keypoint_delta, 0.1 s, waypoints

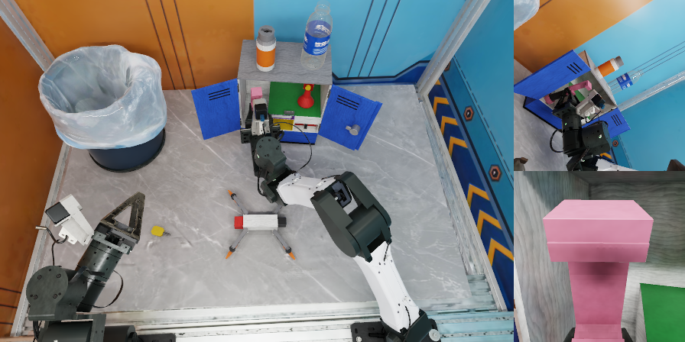R -1 702 564, -12 -11 99, 99 -1 12, 26. L -225 565 233, 38 -7 92, 44 -86 -25, 93. Camera 860, 0 88 47, 100 0 0

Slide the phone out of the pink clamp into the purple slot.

R501498497509495500490495498 L501500500496504501499496499
